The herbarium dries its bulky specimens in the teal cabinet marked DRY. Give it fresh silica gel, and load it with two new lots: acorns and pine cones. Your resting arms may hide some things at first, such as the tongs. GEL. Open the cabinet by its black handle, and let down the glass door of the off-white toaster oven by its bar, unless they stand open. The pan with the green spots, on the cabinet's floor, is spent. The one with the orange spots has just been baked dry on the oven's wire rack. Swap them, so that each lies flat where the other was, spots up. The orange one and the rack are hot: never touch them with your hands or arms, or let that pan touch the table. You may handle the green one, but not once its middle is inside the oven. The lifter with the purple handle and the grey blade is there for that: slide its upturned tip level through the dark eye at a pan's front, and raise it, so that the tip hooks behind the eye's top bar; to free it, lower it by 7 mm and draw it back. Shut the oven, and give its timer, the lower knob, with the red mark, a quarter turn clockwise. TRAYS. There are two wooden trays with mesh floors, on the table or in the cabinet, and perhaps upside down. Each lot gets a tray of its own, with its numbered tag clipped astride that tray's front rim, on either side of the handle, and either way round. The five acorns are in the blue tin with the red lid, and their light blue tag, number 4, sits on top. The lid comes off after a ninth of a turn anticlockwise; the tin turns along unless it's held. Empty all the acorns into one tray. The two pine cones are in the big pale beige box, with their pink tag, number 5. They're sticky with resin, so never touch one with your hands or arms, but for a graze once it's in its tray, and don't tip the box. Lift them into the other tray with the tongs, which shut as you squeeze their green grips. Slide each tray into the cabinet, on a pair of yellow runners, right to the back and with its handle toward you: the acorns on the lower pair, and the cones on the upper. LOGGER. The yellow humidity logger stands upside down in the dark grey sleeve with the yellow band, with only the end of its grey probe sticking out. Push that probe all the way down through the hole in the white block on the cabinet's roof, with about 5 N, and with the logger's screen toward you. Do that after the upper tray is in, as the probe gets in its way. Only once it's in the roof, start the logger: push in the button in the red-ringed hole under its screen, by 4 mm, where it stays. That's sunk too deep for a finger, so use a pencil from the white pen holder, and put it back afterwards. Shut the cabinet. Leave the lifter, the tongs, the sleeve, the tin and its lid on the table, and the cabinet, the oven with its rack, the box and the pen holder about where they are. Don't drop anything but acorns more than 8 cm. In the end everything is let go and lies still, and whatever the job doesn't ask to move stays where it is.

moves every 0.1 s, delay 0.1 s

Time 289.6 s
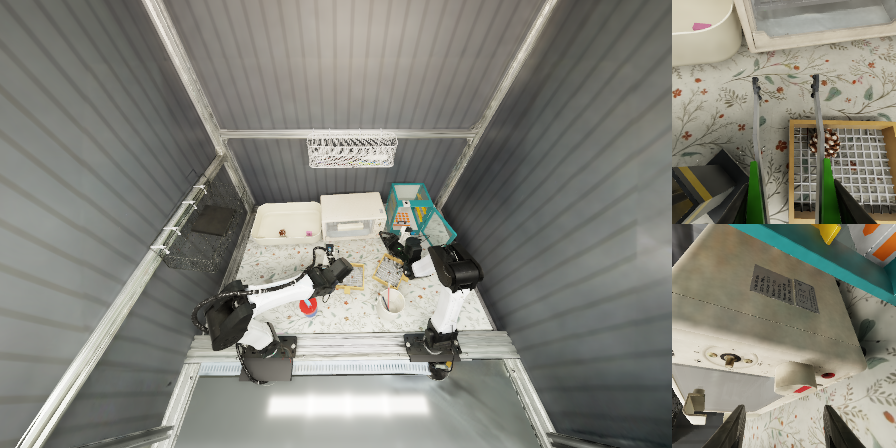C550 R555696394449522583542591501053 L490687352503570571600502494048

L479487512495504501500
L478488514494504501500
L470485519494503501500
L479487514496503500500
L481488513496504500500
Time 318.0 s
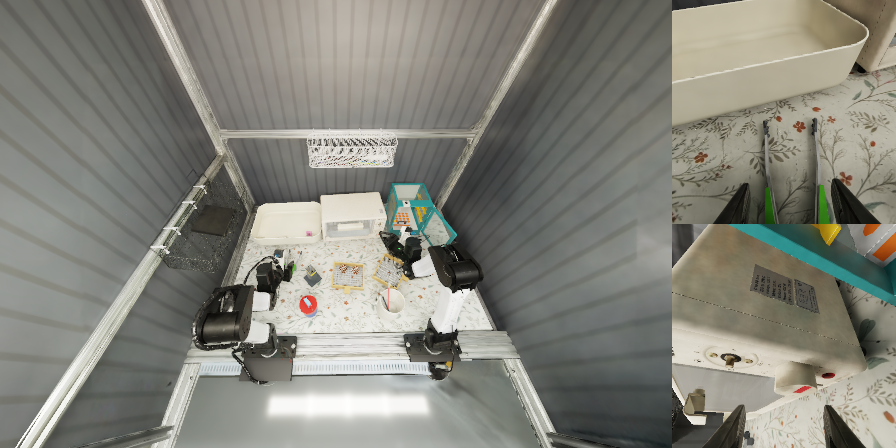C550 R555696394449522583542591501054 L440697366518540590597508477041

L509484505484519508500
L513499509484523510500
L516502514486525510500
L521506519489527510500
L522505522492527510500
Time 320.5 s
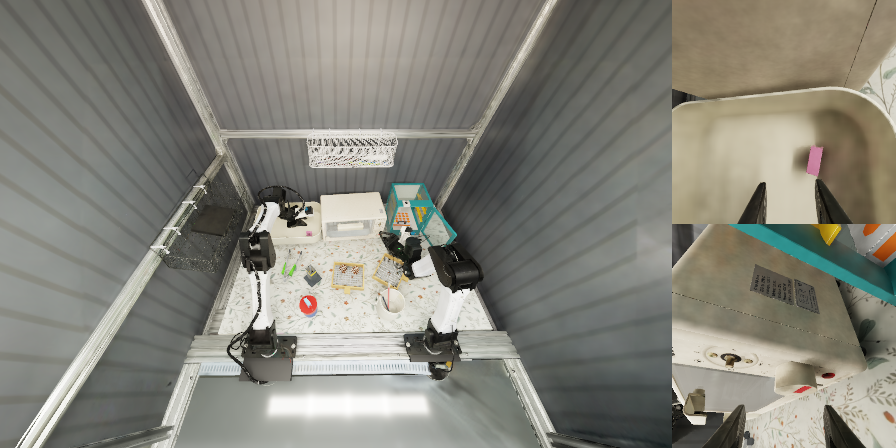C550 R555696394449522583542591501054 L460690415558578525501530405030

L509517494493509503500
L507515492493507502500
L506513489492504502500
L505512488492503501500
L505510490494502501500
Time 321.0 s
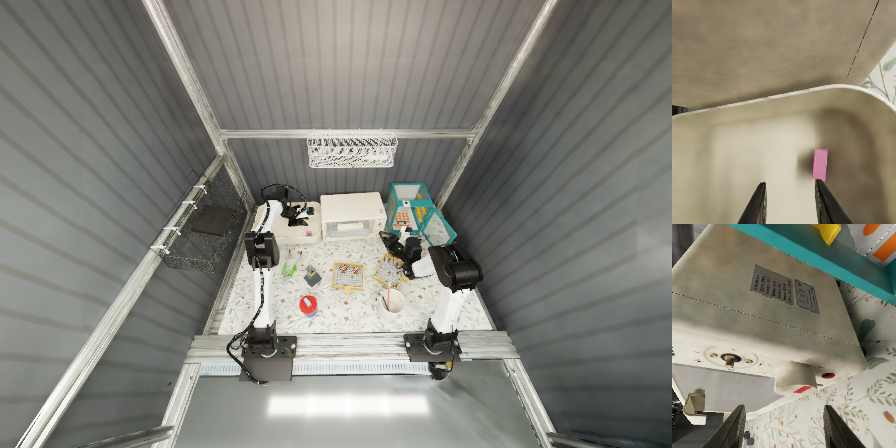C550 R555696394449522583542591501054 L461691416558579520493529405030

L505510491494501500500
L505511492494501500500
L505510492495501500500
L503509495496500500500
L501504498
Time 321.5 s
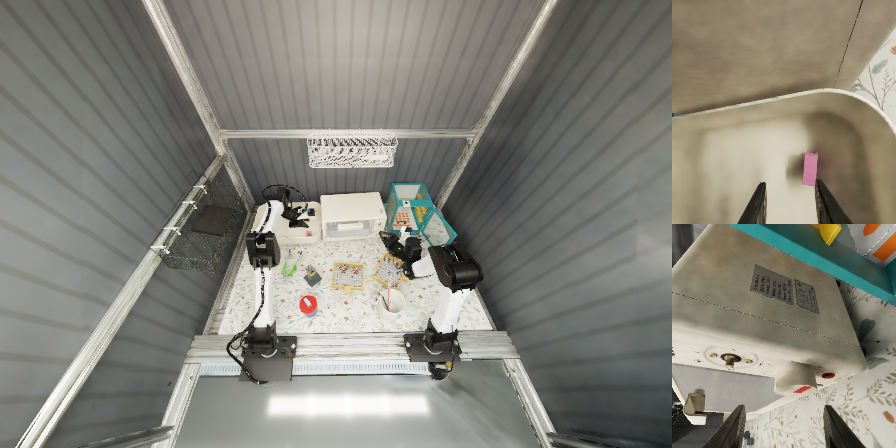C550 R555696394449522583542591501054 L463693414558580516492525404030

L499502499
L499502499
L499502499
hold
hold
L499498501
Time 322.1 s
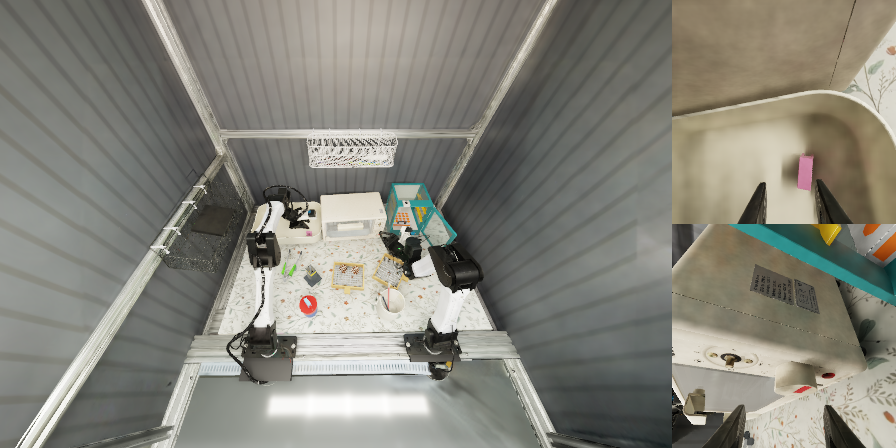C550 R555696394449522583542591501054 L463694413558580515492524403030

L499498501
L499498501
L500497502
L500497502
L500497501
L500497502
L501505500500501500500
L501513498498502501500
L501523497497502501500
L501530496496502501500
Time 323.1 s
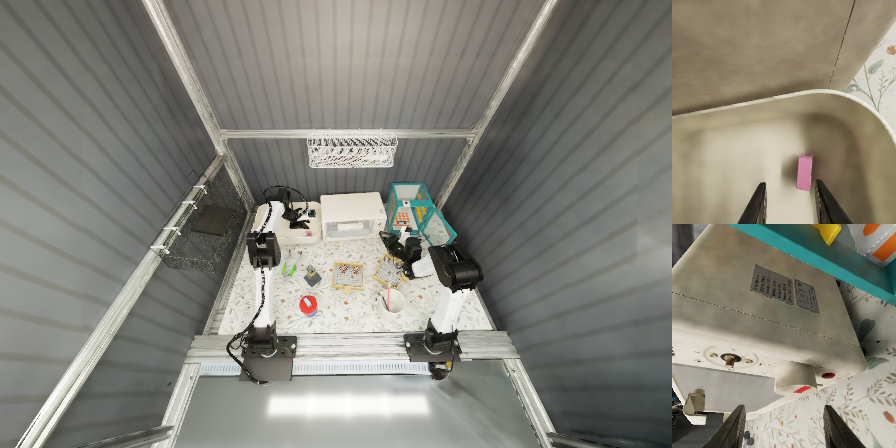C550 R555696394449522583542591501054 L463695413557581515492524403030

L501529496496502501500
L502527498497502501500
L502523499
L502521499498502501500
L502520499
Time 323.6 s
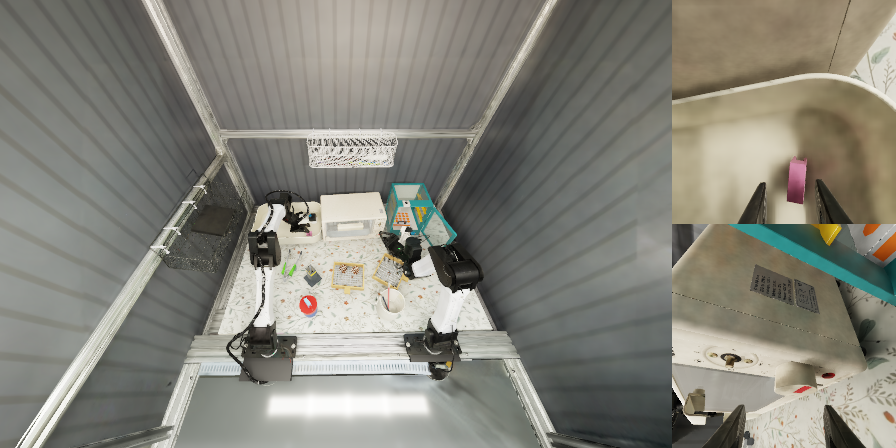C550 R555696394449522583542591501054 L462702412557581512492520402030

L502517500
L503515500
L503514500
L503517498498502500500
L503516498498502500500
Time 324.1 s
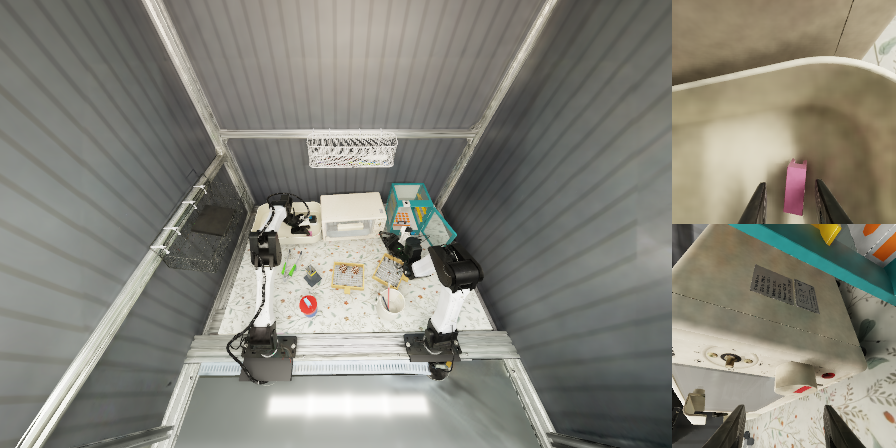C550 R555696394449522583542591501054 L462706412556582511492519402030

L503514498498502500500
L503510498
L503508498
L502507499
L503507498
L502506498
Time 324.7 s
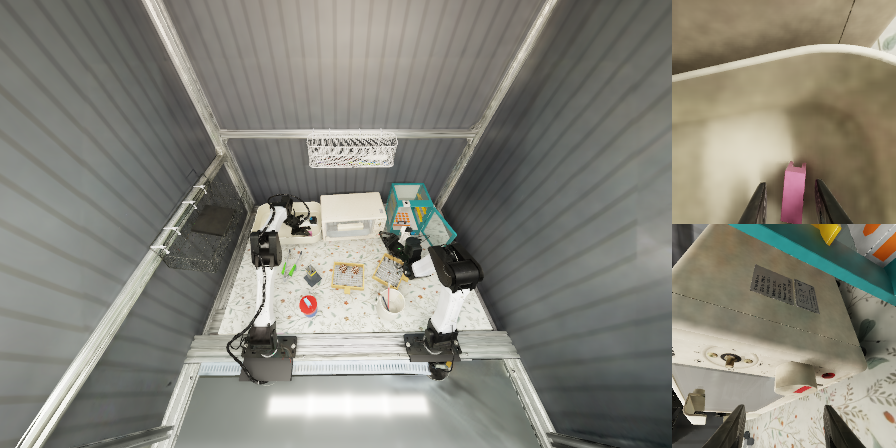C550 R555696394449522583542591501054 L462708412556582510491518402030

L502504499
L501502499
hold
hold
hold
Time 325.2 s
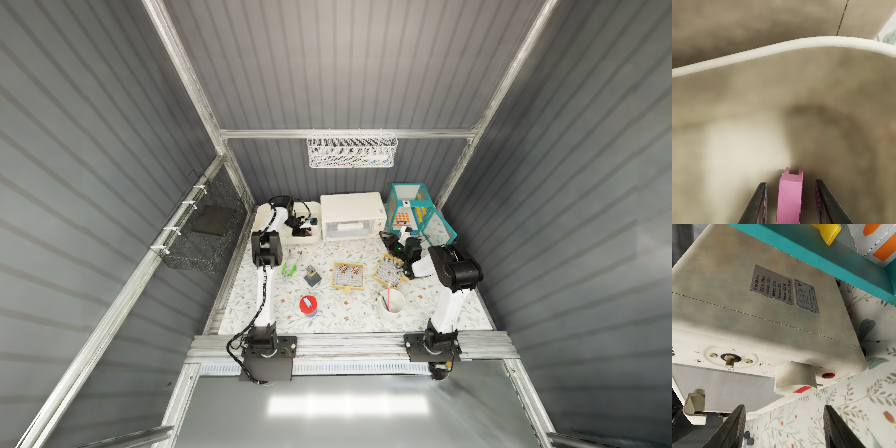C550 R555696394449522583542591501054 L463710412556582509490517402030

L500498500500500500471
L500499500500500500471
L500499500500500500489
L500499500500500500489
L500499500500500500489
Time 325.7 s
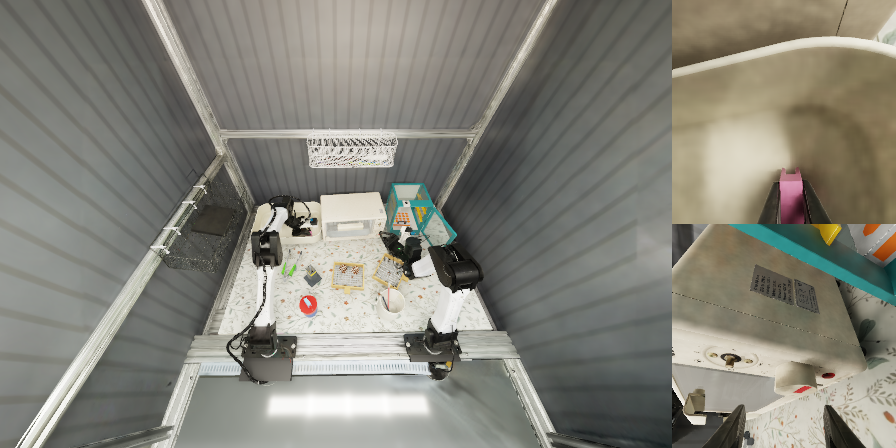C550 R555696394449522583542591501054 L463710412557582509490518402012

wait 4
L500489500
L500479500
L498467500502500500490
L497462499502499499490
L497456496504499498490
L497444496507499498490
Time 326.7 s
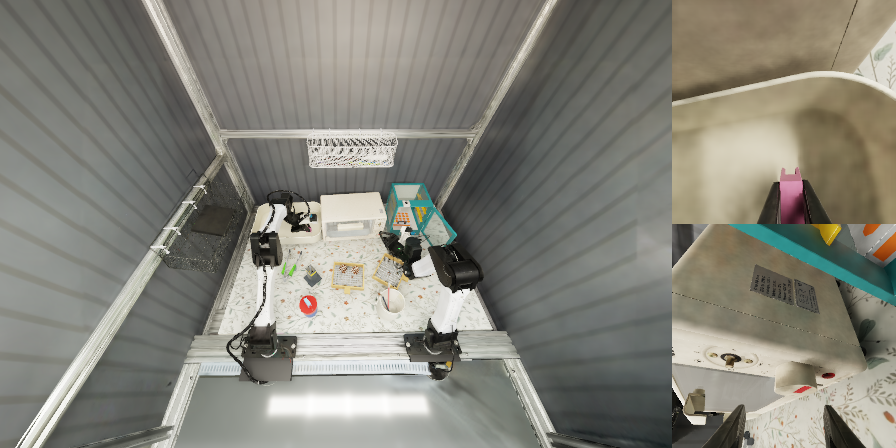C550 R555696394449522583542591501054 L463702412556582510490519402012

L509439481507500498490
L520434468506501498490
L524444459504501498490
L527456463503500499490
L525471465501499499490
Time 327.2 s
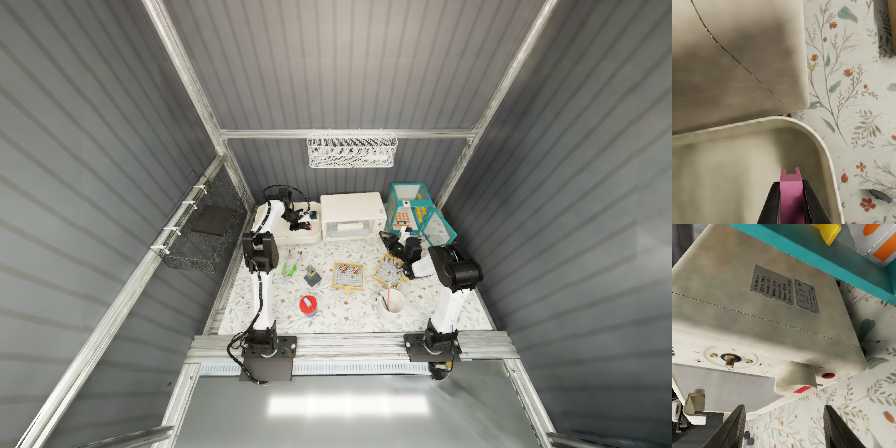C550 R555696394449522583542591501054 L467686402557582510487521403012

L516482477
L513484477500497499490
L514482474501497500490
L518480467500497500490
L515479474
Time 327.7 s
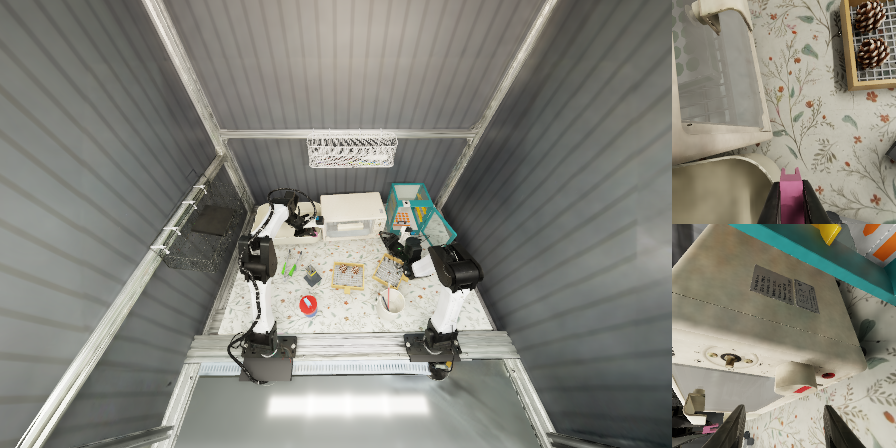C550 R555696394449522583542591501054 L476683387557582505486515402012

L515482475502497500490
L515488472500497500490
L517493465499497500490
L515491473
L515492474501497500490
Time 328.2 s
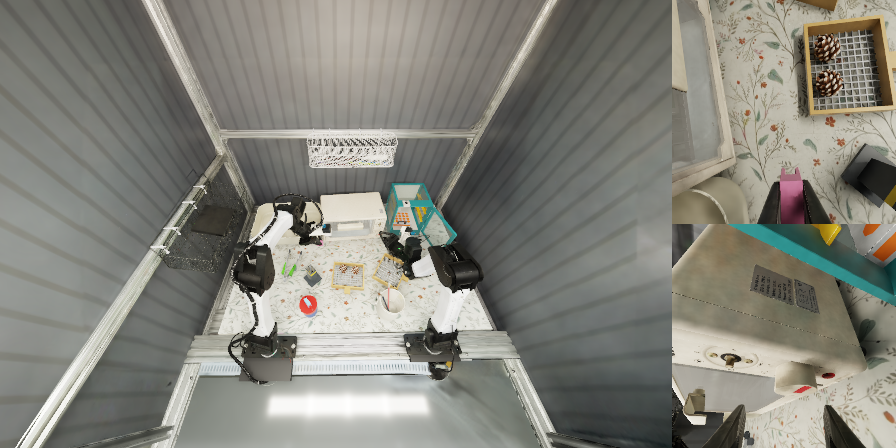C550 R555696394449522583542591501054 L484681373557582500485510402012

L515495474501496500490
L517500468500496500490
L514498475501497500490
L514500477501497499490
L515503478502496499490
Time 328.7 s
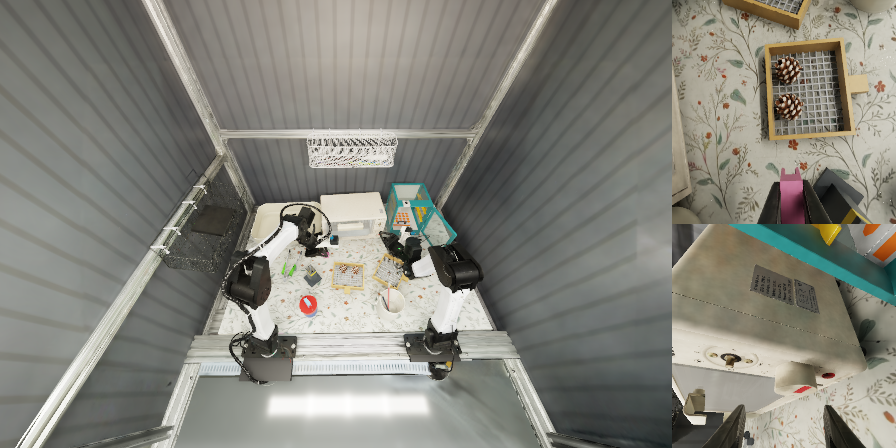C550 R555696394449522583542591501054 L490682361556583496484507402012

L517508470500496500490
L515504477501497499490
L515503480502496499490
L515505480502496498490
L516508474501496499490
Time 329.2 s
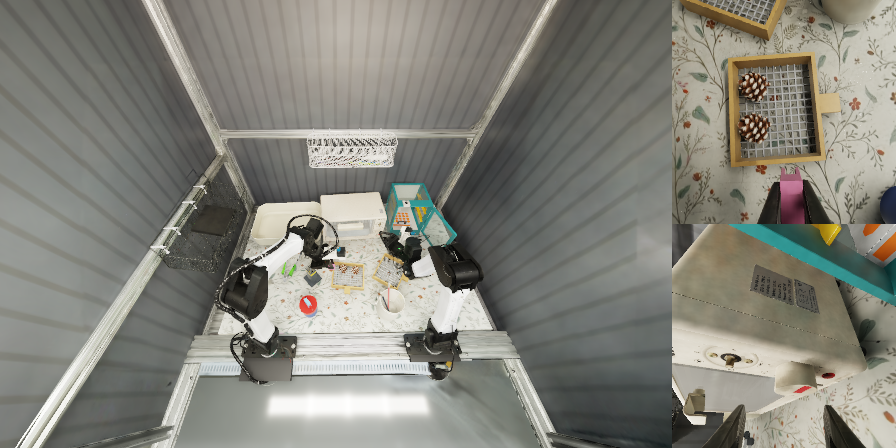C550 R555696394449522583542591501054 L496688348555583492484502401012

L516505479502496498490
L513507487503496498490
L509508494504495498490
L508510496503495498490
L507507497504496498490
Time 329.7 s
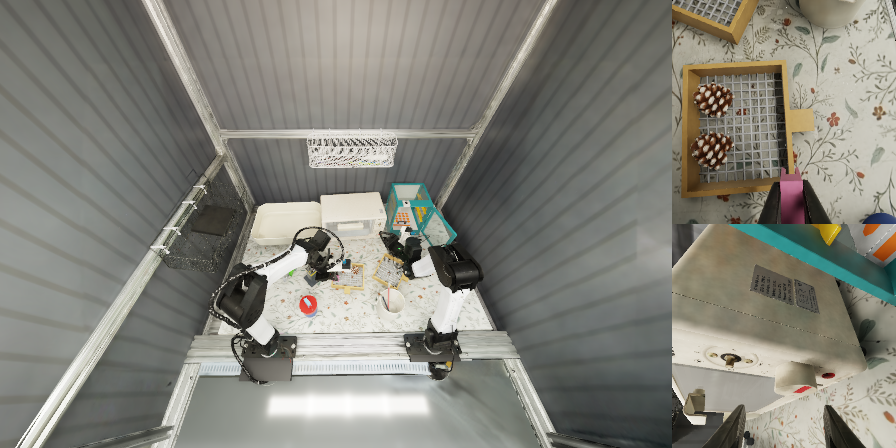C550 R555696394449522583542591501054 L501694339554584490484498401012

L506501501504496497490
L504500504505497497490
L502501505505497497490
L501503505504498498490
L501504504504498498490
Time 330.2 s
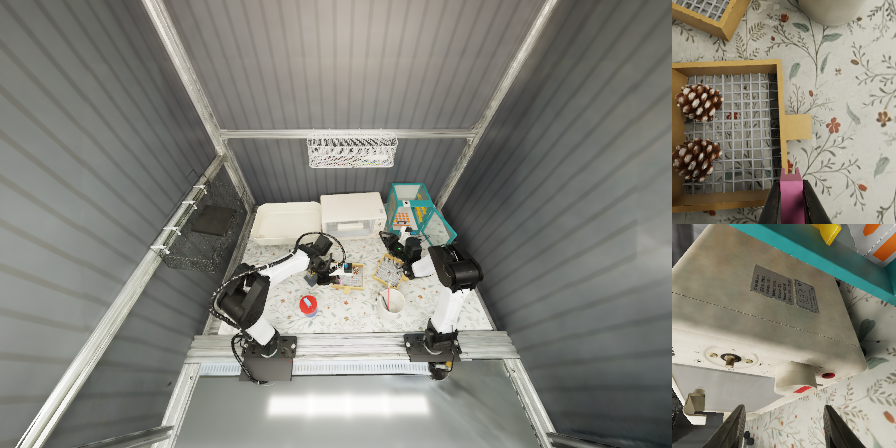C550 R555696394449522583542591501054 L502698337554584491485499401012

L502504505504498498490
L501507503503498498490
L501506503503498499490
L501504503502498499490
L501502503502498499490
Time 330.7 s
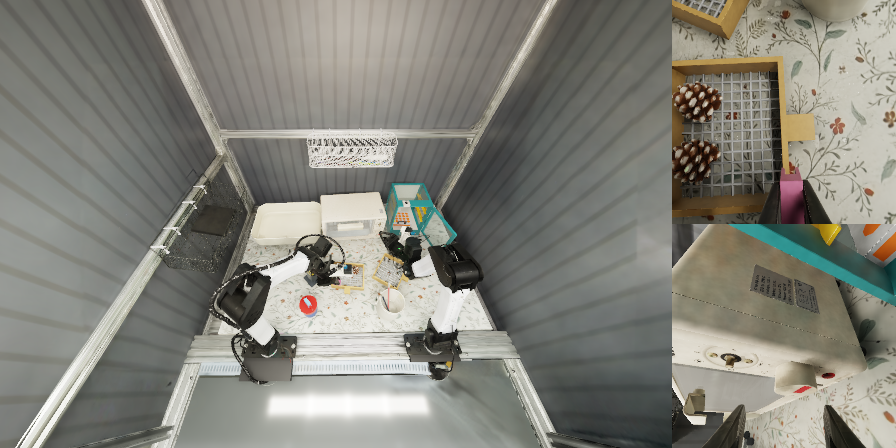C550 R555696394449522583542591501054 L502699338555583492485500401012

L501502503
L500502503
L500502502
L500502502
hold
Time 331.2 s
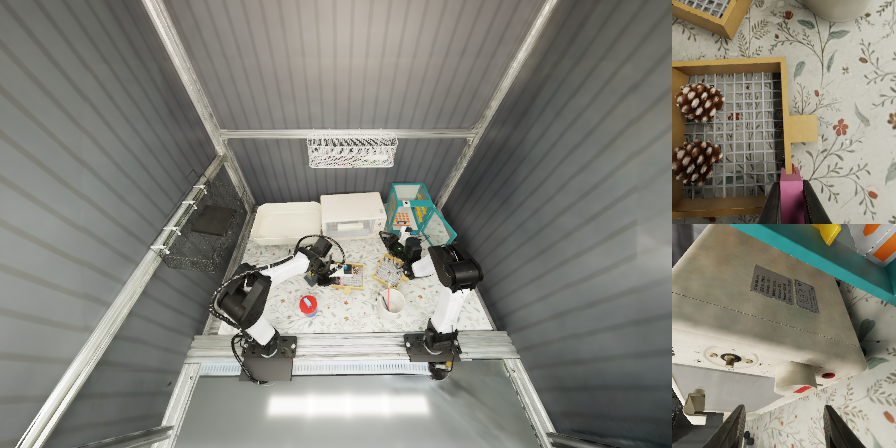C550 R555696394449522583542591501054 L503700338556583493486501401012

hold
hold
hold
hold
hold
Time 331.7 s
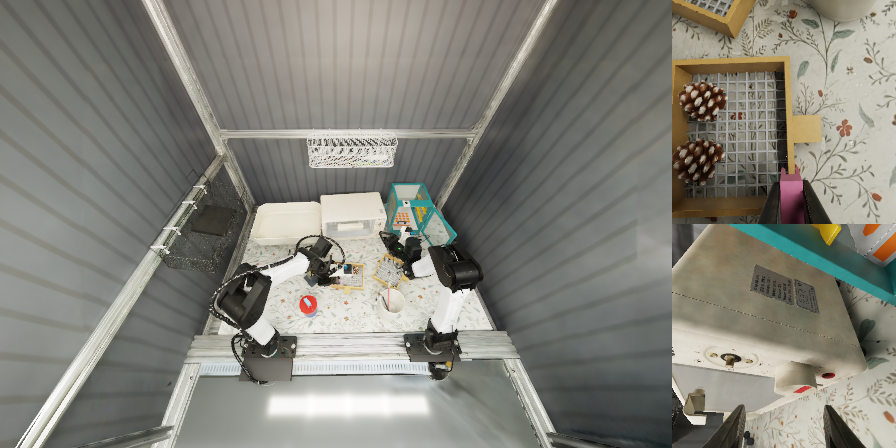C550 R555696394449522583542591501054 L503700339556583494487502401012

L500502499
L500505498501500502490
L500505498
L501505499
L502506500501500502490
L502506500
L502505500
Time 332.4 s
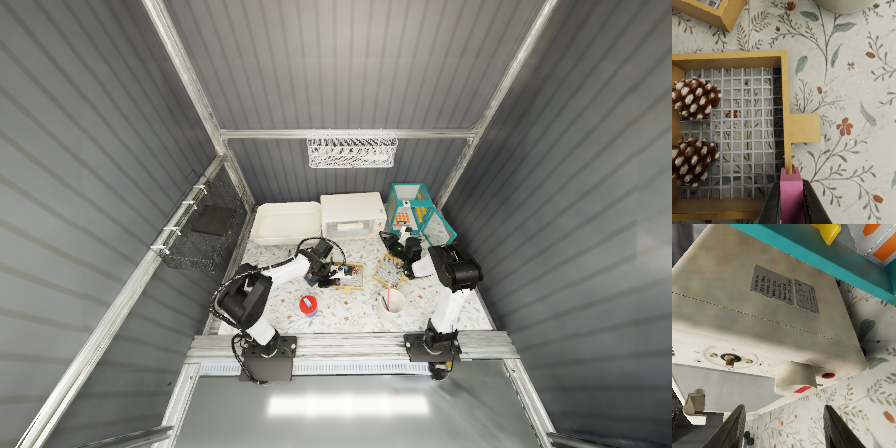C550 R555696394449522583542591501054 L503702338554584495487503401013

L500504500
L500504500
L500504500
L500503500
hold
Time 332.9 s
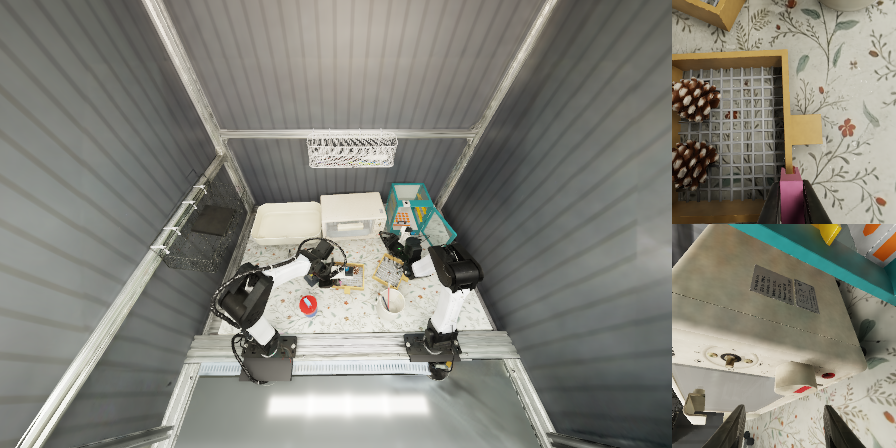C550 R555696394449522583542591501054 L503703338553584495487503401013

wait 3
L500504500
L500508501
L499511501
L499511501
L499508502
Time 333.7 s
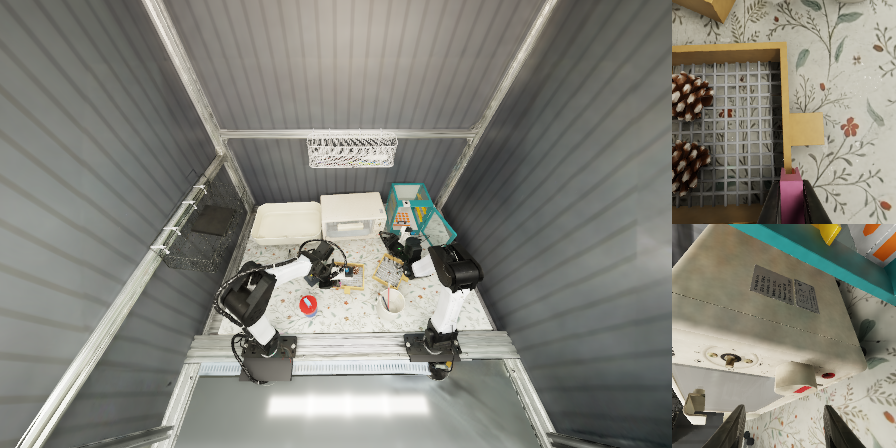C550 R555696394449522583542591501054 L503706338553585495487502401013

L499508502
L499508502
L499508502
L499505502
L499503502
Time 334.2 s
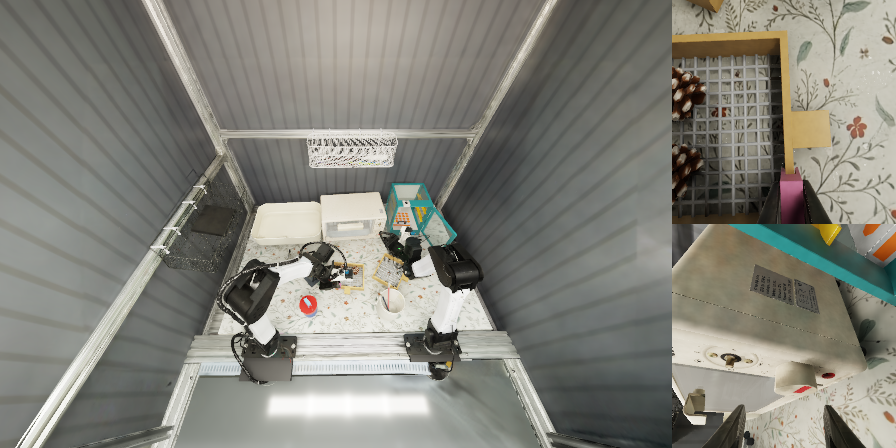C550 R555696394449522583542591501054 L503709338553585495487502401012

hold
hold
hold
hold
R499500500 L500500500500500499519
R499500499 L500500500500500499519
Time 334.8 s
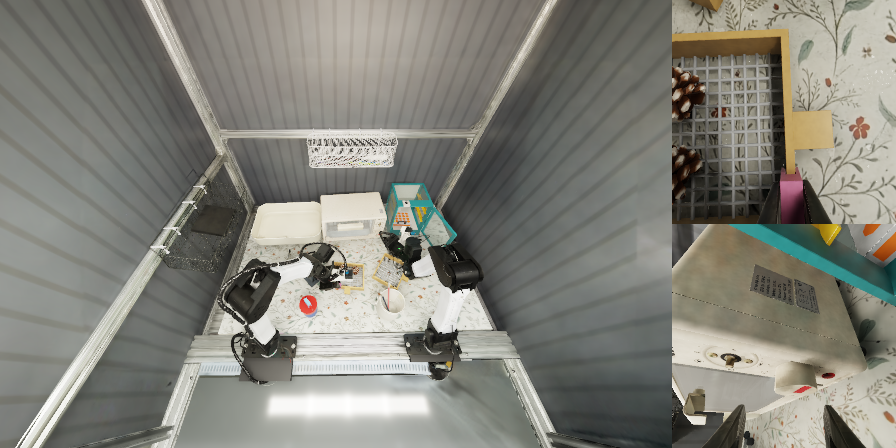C550 R555696394449522583542591501054 L503709338553585495487502401014

R493485490500500495495 L500482500500500499516
R487470480500501491495 L500464500
R482456472501502487494 L492450499501493499531
R481454469501503485494 L486439501503487497530
R487470472497505484494 L478447499503481497516
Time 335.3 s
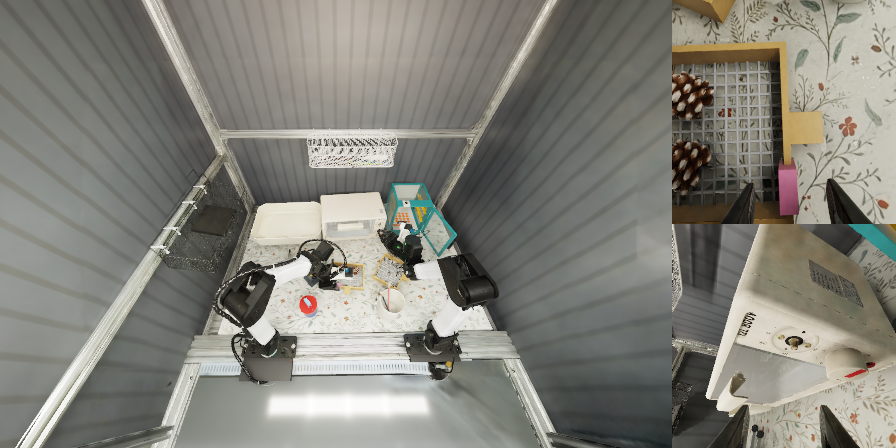C550 R550681388449520584547588507047 L502702337554584496488503401053

R492486474493507483500 L474461498501477499500
R497496480492507484500 L476477497498479500500
R496489482493507485500 L474483496497478501500
R496480482495506485500 L474481497498477500500
R495478483497505487500 L475480498499478500500
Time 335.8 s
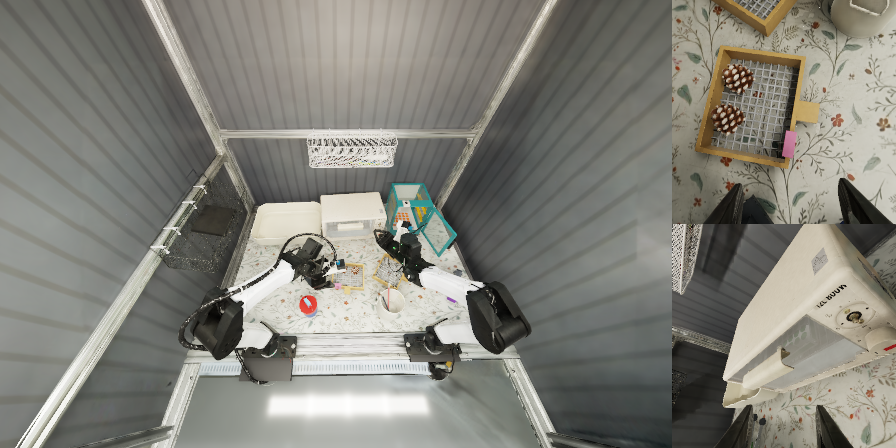C550 R544669378455529585560580505043 L495688337556582511511506401061

R495476480498505486500 L475478498500478499500
R495479479497506485500 L474479499500477499500
R495481479497506485500 L475483498500478500500
R494480477498507484500 L474483498500477499500
R494483474498508482500 L473484499500476499500
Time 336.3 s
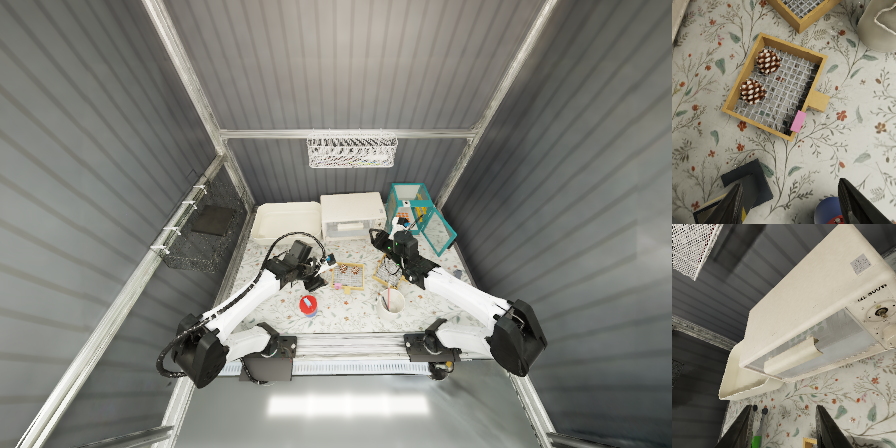C550 R538657370460534585570571504043 L487680336554580526534508406061

R495487475498507483500 L474486499500478499500
R495494472499508482500 L473486499501477499500
R496501469500509480500 L471487499501475499500
R497504473500508482500 L474490499501478499500
R499511477501509483500 L474490500501477499500
